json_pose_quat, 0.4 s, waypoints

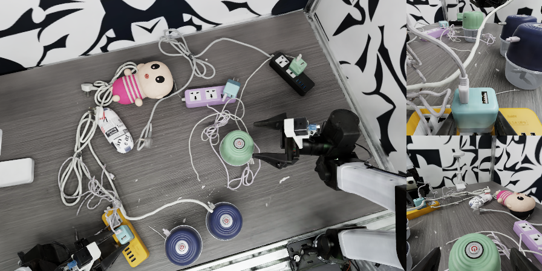R 296 -189 151, 34 94 -5, 94 -34 -2, 75. L 165 204 50, 36 -91 -19, -93 -37 1, 40. Camera 147 -4 772, 30 -9 -95, -26 -96 1
{"right": {"position": [0.296, -0.189, 0.151], "rotation": [0.400, -0.599, -0.409, -0.560], "gripper": 0.075}, "left": {"position": [0.165, 0.204, 0.050], "rotation": [0.359, 0.640, -0.432, 0.525], "gripper": 0.040}}

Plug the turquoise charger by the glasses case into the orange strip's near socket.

{"right": {"rotation": [0.401, -0.599, -0.409, -0.560], "gripper": 0.076}, "left": {"position": [0.161, 0.213, 0.057], "rotation": [0.340, 0.669, -0.431, 0.501], "gripper": 0.056}}
